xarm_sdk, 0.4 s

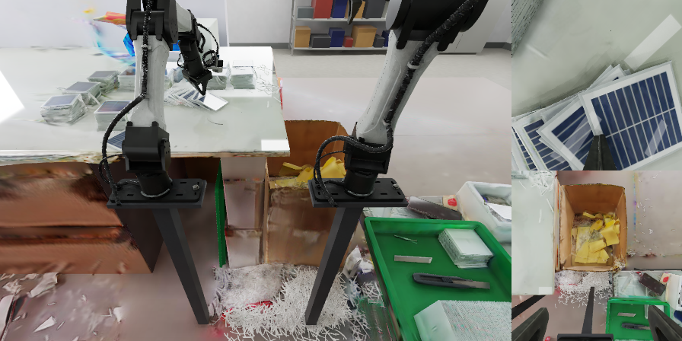R 272 -272 1104, 47 -1 -88, 1 -100 1, 92. L 511 203 825, 23 -11 -97, -71 -70 -9, 0. Camera -413 4 1205, 77 0 -64, 0 -100 0
right.set_servo_cartesian([271.8, -271.6, 1103.9, 179.1, -28.3, 1.2])
right.set_gripper_position(832)
left.set_servo_cartesian([511.4, 203.3, 825.4, -174.7, -13.6, -46.9])
left.set_gripper_position(0)

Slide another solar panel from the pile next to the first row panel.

right.set_servo_cartesian([271.6, -271.3, 1103.9, 179.2, -28.3, 1.2])
right.set_gripper_position(841)
left.set_servo_cartesian([512.8, 192.0, 817.5, -175.9, -15.8, -46.8])
